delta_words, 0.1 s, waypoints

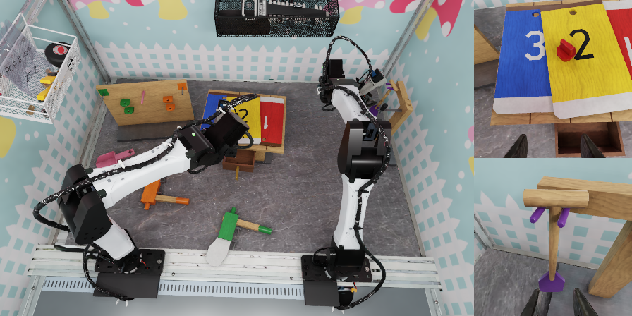R 448 754 641, 91 37 19, 21 0 -98, 29. L -42 715 465, 8 72 69, 99 2 -15, 44. Camera 922, 0 87 48, 100 0 0

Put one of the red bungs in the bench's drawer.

R down 1 near 1 tipaway 0 open 1 L right 15 down 15 away 35 tipnear 6 cw 6 tipleft 2 open 8
